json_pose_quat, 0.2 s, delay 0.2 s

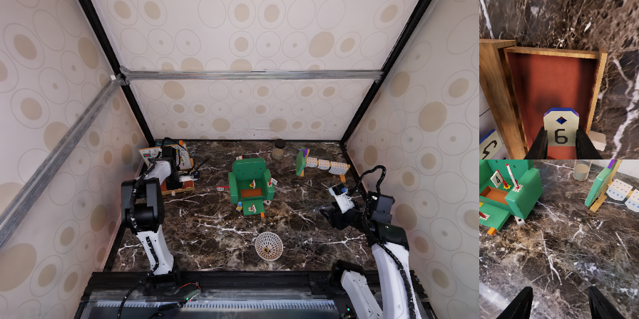R 222 -281 178, 66 34 -67, 47 -88 1, 55. L 418 359 48, 27 7 -96, -94 -20 -28, 29. Camera -123 63 884, 64 -1 -77, -1 -100 1
{"right": {"position": [0.222, -0.281, 0.178], "rotation": [0.093, -0.886, -0.221, -0.396], "gripper": 0.055}, "left": {"position": [0.418, 0.359, 0.048], "rotation": [0.114, -0.771, 0.620, -0.084], "gripper": 0.029}}

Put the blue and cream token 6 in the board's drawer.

{"right": {"position": [0.222, -0.281, 0.177], "rotation": [0.094, -0.886, -0.221, -0.396]}, "left": {"position": [0.434, 0.363, 0.029], "rotation": [0.122, -0.764, 0.627, -0.096], "gripper": 0.000}}
